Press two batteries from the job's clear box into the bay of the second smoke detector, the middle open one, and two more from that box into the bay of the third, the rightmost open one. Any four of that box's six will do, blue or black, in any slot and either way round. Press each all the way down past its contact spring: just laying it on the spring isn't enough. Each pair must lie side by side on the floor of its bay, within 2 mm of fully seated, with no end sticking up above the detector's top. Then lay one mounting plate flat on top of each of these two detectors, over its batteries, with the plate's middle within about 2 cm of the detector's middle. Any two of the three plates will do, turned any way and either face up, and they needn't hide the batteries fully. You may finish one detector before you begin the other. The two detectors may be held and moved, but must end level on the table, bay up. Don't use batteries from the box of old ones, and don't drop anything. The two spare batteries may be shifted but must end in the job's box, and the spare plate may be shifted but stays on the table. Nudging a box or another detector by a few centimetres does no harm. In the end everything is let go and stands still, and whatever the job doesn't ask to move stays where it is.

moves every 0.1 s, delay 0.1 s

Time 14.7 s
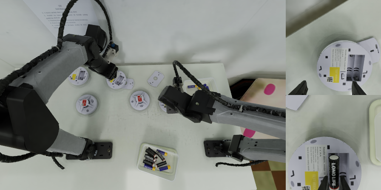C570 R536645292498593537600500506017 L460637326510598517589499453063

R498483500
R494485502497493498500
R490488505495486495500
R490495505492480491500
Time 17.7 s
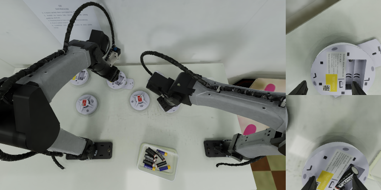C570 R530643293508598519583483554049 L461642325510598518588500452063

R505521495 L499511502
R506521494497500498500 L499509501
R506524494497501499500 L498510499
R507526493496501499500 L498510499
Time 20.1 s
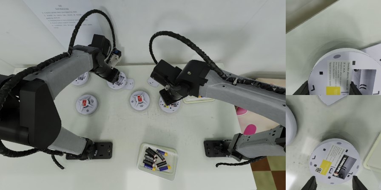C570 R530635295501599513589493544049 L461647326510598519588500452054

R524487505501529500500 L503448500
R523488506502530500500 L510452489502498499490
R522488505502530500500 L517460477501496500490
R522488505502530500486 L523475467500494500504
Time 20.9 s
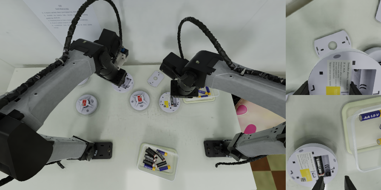C570 R541633298512599508599489492029 L472631315510598518589499454054

R523491504502529498500 L522494468502488500504
R523492504501529498500 L522493468502487500500
R523493503501529498500 L521494468502487500500
R524494503500529498500 L520494469502486500490
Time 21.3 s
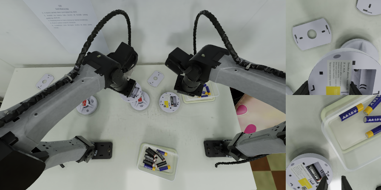C570 R547632300515599505593488466021 L481631304509598517591499459054

R524495502500529497500 L519495469502486500490
R523495502499529497500 L520494469502486500504
R522497501499529497500 L519494469502486500500
R523498500498529497500 L519494470502486500500
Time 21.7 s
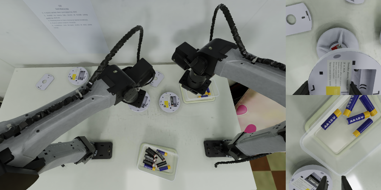C570 R553631303517599502580487442021 L490631293507598517594499465054

R523499499498529497500 L519494470502486500490
R522498499498529497500 L519494471502486500490
R521498498497529498500 L521494472502486500504
R520498498497529498500 L521502476502486500500
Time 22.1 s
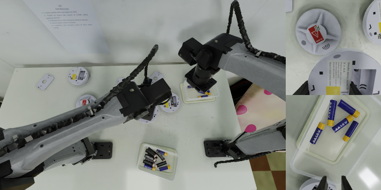C570 R560631305519598496558486420021 L500631279506598517596499473054

R520498497496529498500 L521510479503487500500
R519499496497527498500 L513519488503489500490
R517499495496524499500 L508523497503491500490
R515500494496521499500 L502525503503493500504
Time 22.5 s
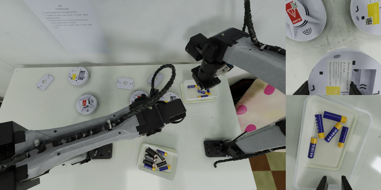C570 R565631307519598491535485408021 L506635270504599516598500479054

R510500493496515499500 L501516505504495500500
R508502492497512499500 L502513506504496499500
R507503492497510499500 L502511507504497499490
R509505492497509499500 L501513506503498500490
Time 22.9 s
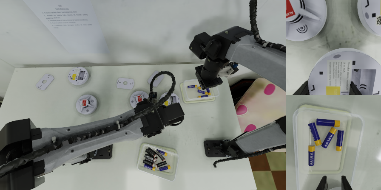C570 R568632307518598488522484404021 L506641270503599517599499484054

R509506492496508499500 L499512505503499500504
R509508491496507500500 L500510505503499500500
R507508492497507500500 L499509505503499500500
R507508492497507500500 L500509505503499500490
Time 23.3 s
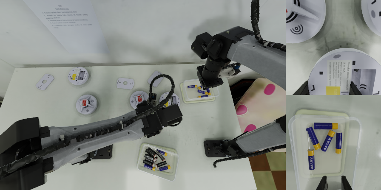C570 R570633307518597487516484403021 L507645270504598517599499484054

R507507493497507500500 L499509505503499501490
R506505493497506500500 L499506505503499501504
R505504492497504500500 L499503505503499501500
R504503492497503500500 L498501505503499501500
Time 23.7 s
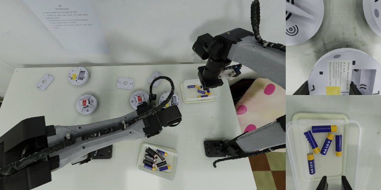C570 R571634308517598486512484402021 L507647270504598517599499484054

R503503492497502500500 L497501504503499501490
R503503492497502500500 L497501504503499502490
R503503491496502500500 L497501503502499501504
R503502493497502500500 L498500502
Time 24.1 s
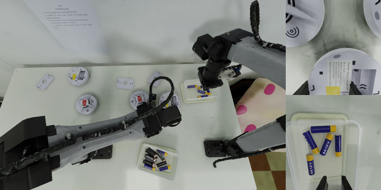C570 R571635307517597485511483402021 L507647271504598519599499484054

R502500495
R502499496 L499500501500499500490
R501499497
R501498497 L500500500500500500504
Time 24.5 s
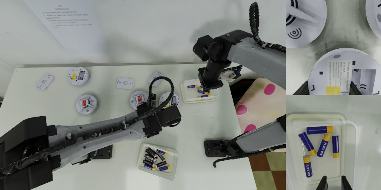C570 R571635306517597483510482402021 L506647271503598520599500485054

R501499498
R501499499
L500500500500500500490
hold
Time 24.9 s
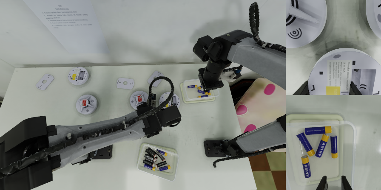C570 R571635306517597483509481402021 L506647271503598520599500485054

L500500500500500500504
R505504499500499504500
R510509499499498508500
R509515499500498508500 L500500500500500500490
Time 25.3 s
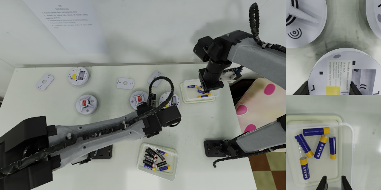C570 R573636304516597480509479403021 L506647271503598520599500485054

R503517503502497507500
R497521504504496505500 L500500500500500500504
R496522505505496504500
R496521506505496503500
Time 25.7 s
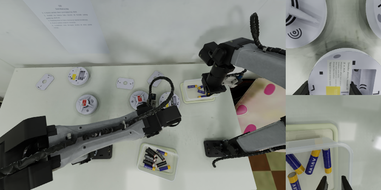C570 R577642302512596477509476403021 L506647271503598520599500485054

R495514508505497503500 L500500500500500500490
R495511508505497503500
R496511507504498502500 L500500500500500500504
R497511505503498502500
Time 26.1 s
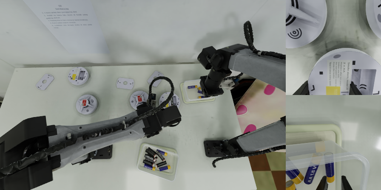C570 R576647302511597478510477403021 L506647271503598520599500485054

R497510505503498502500
R497510505503498501500 L500500500500500500490
R497511504502498501500
R498511503502498501500 L500500500500500500504
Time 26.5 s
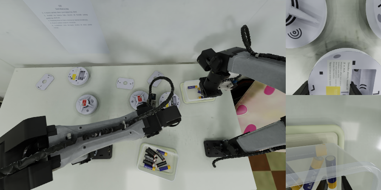C570 R576650301511597480510479403021 L506647271503598520599500485054

R498509503502498501500
R498507504
R498504504 L500500500500500500490
R498503504
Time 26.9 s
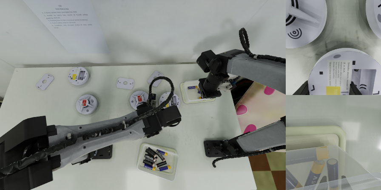C570 R577651301511598481510480403021 L506647271503598520599500485054

R498503504 L500500500500500500504
R498503504
R498503504
R498503502 L500500500500500500490
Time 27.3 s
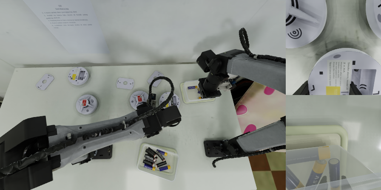C570 R576651302510598482511480403021 L506647271503598520599500485054

R499502501
R499502500 L500500500500500500504
hold
hold
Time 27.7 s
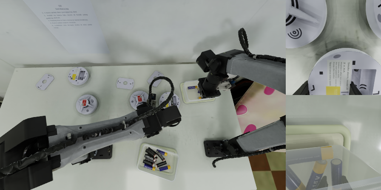C570 R576652302510598482512481403021 L506647271503598520599500485054

L500500500500500500490
hold
L500500500500500500504
R500500500500500500488 L500499500500500500514
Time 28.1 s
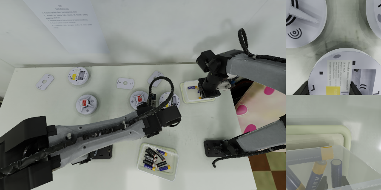C570 R576652302510598482512481403021 L506647271503598520599500485054

R500499500500500500488 L500499500500500500513
R500499500500500500494 L500498500500500500509
R500498500
R500476500 L500476501
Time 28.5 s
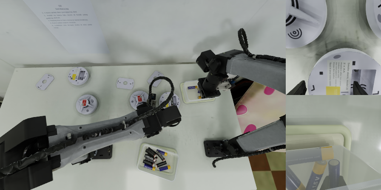C570 R576652302510598482512481403014 L506647271503598520599500485066

R500454500 L499455502
R498441500500498500505 L497450507500505500500
R496436498500496501500 L491455511500510500500
R497442491499494501500 L482470512499514503500
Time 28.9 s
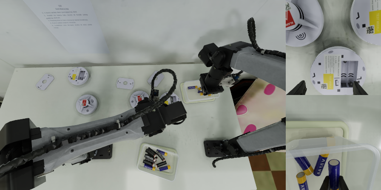C570 R575642305510598483512482402014 L508637273506598521599498484066

R492456485497487502500 L479483516498520504500
R487467483497481503500 L482488519497525503500
R482477484497477505500 L485491521497529501508
R479482487499475506500 L486493521497531500508
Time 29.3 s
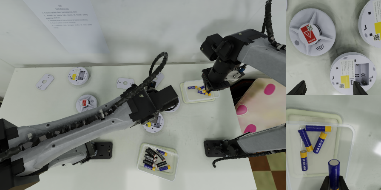C570 R573632303510598483521481404014 L502633279504598520596502473066

R479485490500474507500 L488494520497533499500
R478486492501474508500 L489494521498534499500
R478486494501474508500 L490495521498534498500
R477486495502474509500 L491494522498535498500
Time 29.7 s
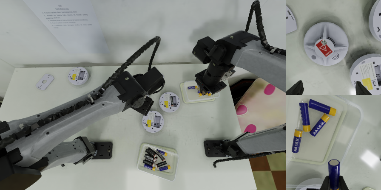C570 R566631299510598481548479415014 L494633289505599516586504448073

R476487495502473509500 L493494523498534497500
R476488495502473509500 L494494525498535497500
R475488496503473509500 L495496524498535497500
R474488498503473510500 L494497524498535498500
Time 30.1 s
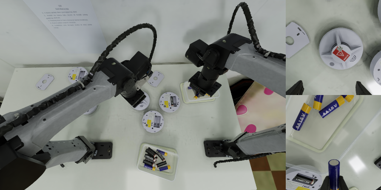C570 R559631296509598482570480431014 L488632297508599513569504428073

R474489498503473510500 L494496524498534497500
R473489499503474510500 L494495524498534497500
R473490498502474510500 L493496523498534497500
R472491499502473510500 L493496522497534497500
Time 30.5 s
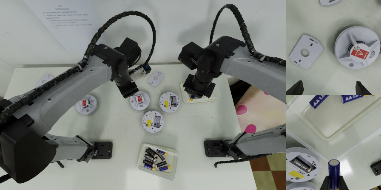C570 R553630294507598483587486452014 L483632307510599510547504412073

R473494499501473510500 L493497522497534497500
R472496498501473509500 L493497522497533497500
R472500498501473509500 L492499521497533497500
R471503498501473510500 L492500521496533496500
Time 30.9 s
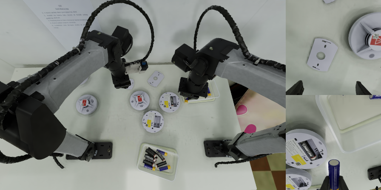C570 R546629292505599484597492476014 L478632316510599506521503402073

R478501500501480508500 L497500512496525496500
R484507502501487507500 L501505505496519496500
R488511503502492505500 L504509499497514495500
R490514502502494504500 L505510499497511495500
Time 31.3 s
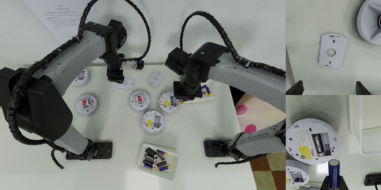C570 R541632291502599484600497494014 L474633321509600502501502400073

R491514501501495504500 L506512500497509495500
R491512502501496504500 L505513500497507495500
R492510503501497504500 L505513500497505495500
R492509502501497503500 L505511499497505495500
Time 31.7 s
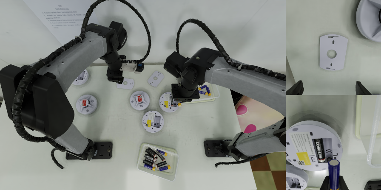C570 R541636291502599484600498498014 L474636322509600501494502400073

R493508501501498503500 L506510500497504495500
R493508501501498503500 L505510499497504495500
R493506501501498503500 L505510499497504495500
R493503501501498503500 L505507498497503495500
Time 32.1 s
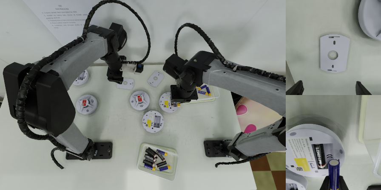C570 R540639291502599485600498499014 L474638323509600501491502400073

R493501501501498503500 L506505497497503495500
R494500500 L507504497497502495500
R495500500 L507504496497502495500
R495499500 L506504496497502495500
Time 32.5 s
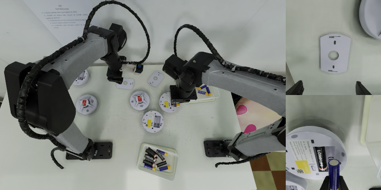C570 R540640291501599485600499500014 L474639323509600501490502401073

R496499500 L505503496497501495500
R497499500 L504502497498501497500
L503501499
hold
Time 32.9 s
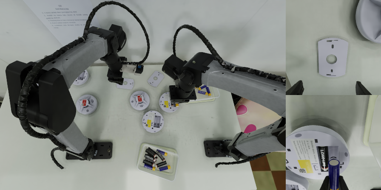C570 R539640291500599485600500501014 L475640322513599498489500401073

hold
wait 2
R501504502
R501508503499502500500
R502508502
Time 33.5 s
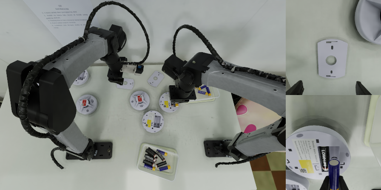C570 R539640291500599486600501501014 L475640322513599498489499401073

R502510502
R502511501
R502511501
R502510502
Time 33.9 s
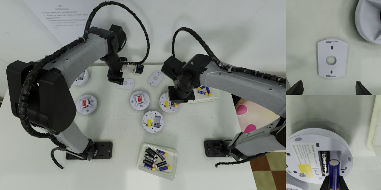C570 R538642291499599485600501501014 L475640322513599498489499401073

R502508504
R502505507
R502504509
R503503508
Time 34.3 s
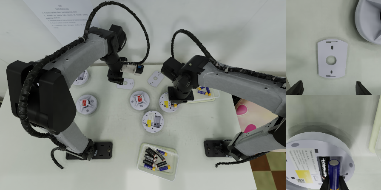C570 R538644292499599485600501502014 L475640322513599498489499401073

R501501507
R500499506
R500499506
R500499506
R500499506
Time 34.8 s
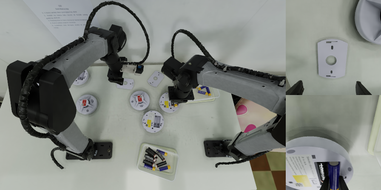C570 R539645292500599484600500501014 L475640322513599498489499401073

R500499504
R500500503
R500499501
hold
